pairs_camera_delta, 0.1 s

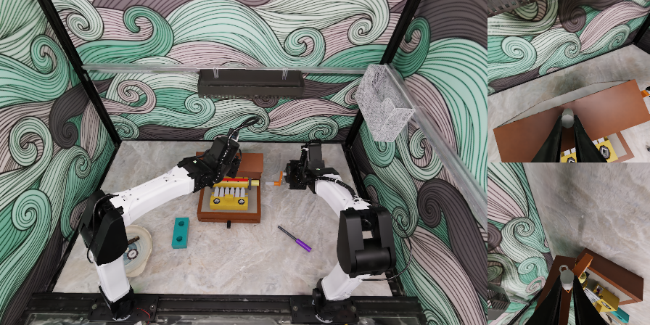R 161 44 952, -31 0 95, -3 100 -2, 15. L -53 -17 879, 15 -26 95, 94 35 -5, 18. Camera 900, 1 -66 -75

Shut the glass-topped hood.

R: position x=+0 y=+0 z=+0 rotation rx=+0.0 ry=+0.0 rz=+0.1 grip=-15 | L: position x=-1 y=+52 z=-13 rotation rx=-0.9 ry=-5.5 rz=+3.1 grip=-4
